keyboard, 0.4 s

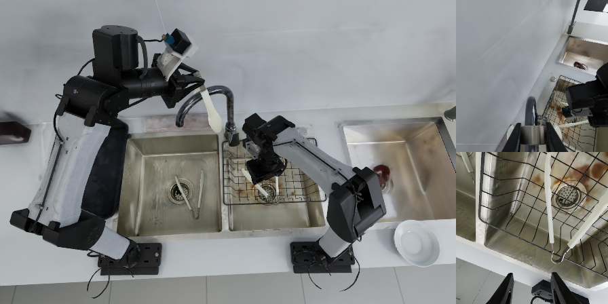R 98 773 216, -9 96 -26, 89 20 42, 42. L -77 464 373, 75 47 47, 50 6 -86, 26. Camera 885, -1 93 37, 100 1 0

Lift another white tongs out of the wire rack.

R> d2 f13 s1 i1 q3 l1 L> d14 f11 w8 x6
